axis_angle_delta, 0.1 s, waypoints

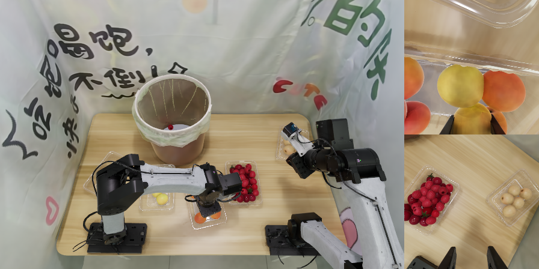R 189 -267 244, 47 18 -86, 56 -82 14, 34. L 90 3 43, -1 2 -100, -92 -40 0, 34. Camera -152 21 898, 54 0 -84, 1 -100 1

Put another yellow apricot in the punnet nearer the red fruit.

right position: 0.0 0.0 0.0; rotation: 0.21 -0.97 -0.08 0.8; gripper: 3.4
left position: 1.1 6.4 8.6; rotation: -0.36 -0.56 -0.75 5.2; gripper: 2.8
